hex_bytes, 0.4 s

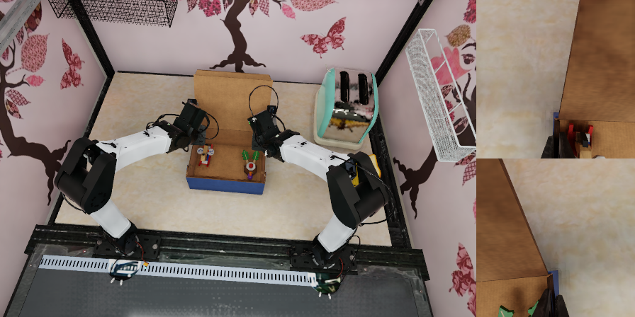R 113 811 549, 5 75 66, 100 1 -8, 6. L -138 812 571, 6 77 64, 100 0 -8, 5. Camera 915, 2 87 50, 100 -2 0

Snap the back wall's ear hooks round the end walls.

7F77F780480780A801FFF7FF8047FF800800800D59
